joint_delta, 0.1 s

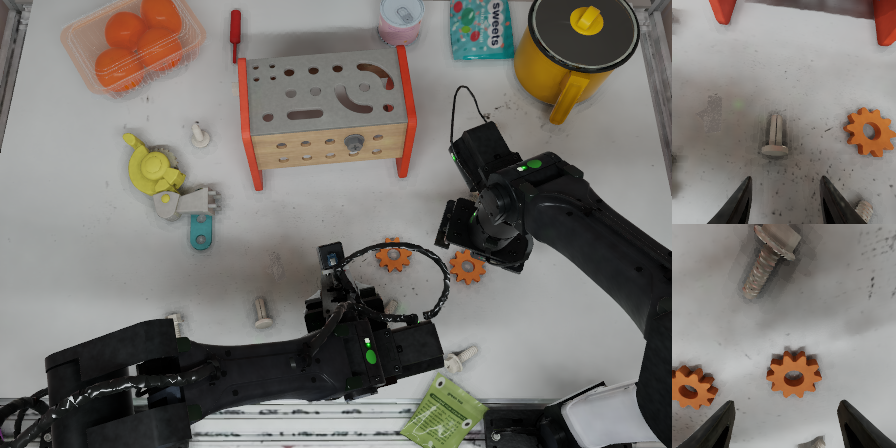R joints 23 92 60 -55 0 43, 256 -196 62, 2 2 -100, -33 -94 -2, 74. L joints -76 108 66 -42 -43 -87, 192 -2 59, 66 10 -74, 21 -98 5, 47. Camera 12 10 876, 33 -1 -94, 0 -100 1

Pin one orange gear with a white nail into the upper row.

R503507499488503503501 L501507501475480502499
